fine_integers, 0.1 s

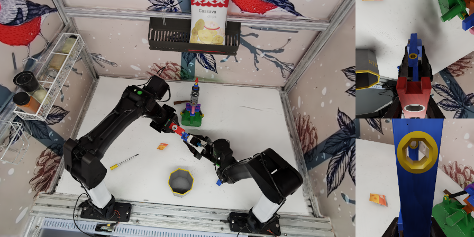R 312 -14 113, 57 80 -20, 80 -49 34, 32. L 297 47 234, 0 -56 -83, 80 -50 34, 28. Camera -92 14 935, 53 3 -85, 8 -100 1
31206,-1369,11306,-17371,-13280,-17044,3174,29745,4728,23445,23210,11506,-3437,2777

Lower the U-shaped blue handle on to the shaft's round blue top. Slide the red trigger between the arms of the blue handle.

31257,-1321,11622,-17310,-13220,-17130,0,29674,3996,22847,23103,11679,-3424,0
